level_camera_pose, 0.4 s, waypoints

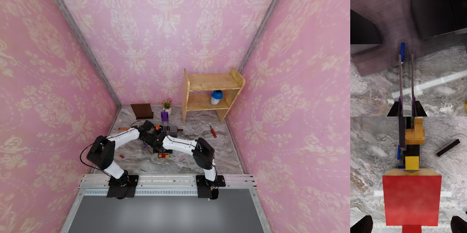R -85 799 303, -1 98 22, 100 1 0, 92. L -212 844 412, 9 97 23, 96 -2 -29, 19. Camera 898, 0 79 62, 100 0 0
R479700326499598522600501500092 L447711353509597523596498471019

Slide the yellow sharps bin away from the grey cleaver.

L446712354508597525596499472018
